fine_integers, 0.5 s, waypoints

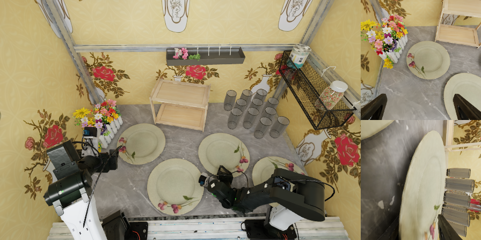R 246 -135 31, 90 -4 -43, 42 -13 90, 46. L 203 336 320, 79 -3 -61, -4 -100 1, 89. Camera -125 61 887, 64 0 -77, -2 -100 -1
24586,-13497,3098,16595,14120,10013,4636,20310,33588,32005,27987,-464,13767,8939

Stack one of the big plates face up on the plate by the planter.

24606,-13688,3218,16533,13973,10003,0,20342,33528,31988,28015,-465,13794,9032
